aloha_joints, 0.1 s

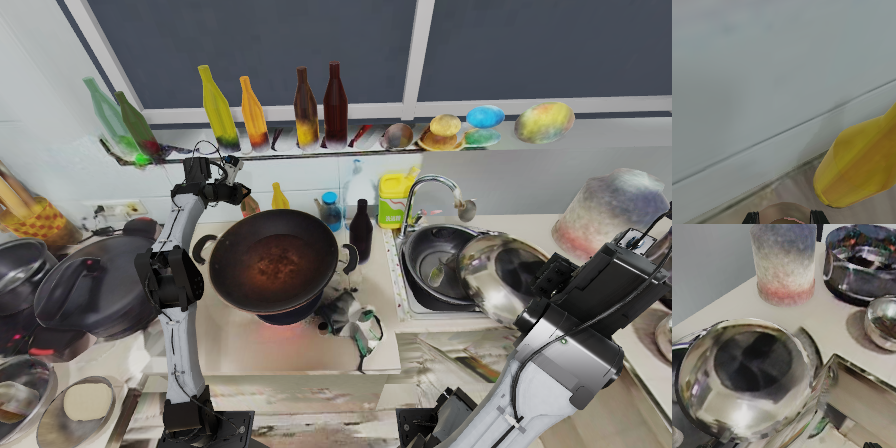R joints -50 48 84 -61 1 0, 144 -453 398, 57 -70 -43, -77 -64 1, 69. L joints 7 137 137 -39 29 19, 634 270 214, 73 -41 -55, -47 -88 4, 25. Camera -104 -49 812, 69 1 -72, -1 -100 -3
[0.117, 2.396, 2.392, -0.686, 0.508, 0.334, 0.27, -0.873, 0.840, 1.465, -1.071, 0.010, 0.000, 0.75]

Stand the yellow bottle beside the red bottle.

[0.101, 2.307, 2.428, -0.705, 0.494, 0.309, 0.12, -0.873, 0.840, 1.465, -1.071, 0.010, 0.000, 0.75]
